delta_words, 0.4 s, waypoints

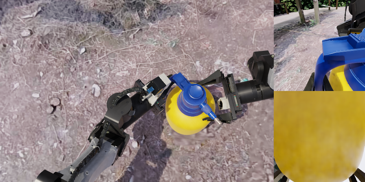R 96 755 125, -97 16 -17, 16 -9 -98, 93. L 11 742 183, 75 21 62, 62 9 -78, 14. Camera 929, -11 97 20, 99 11 0

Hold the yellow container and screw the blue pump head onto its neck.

R right 1 down 27 near 11 ccw 4 tipright 4 close 1 L right 17 down 9 away 2 tipnear 2 cw 12 close 14
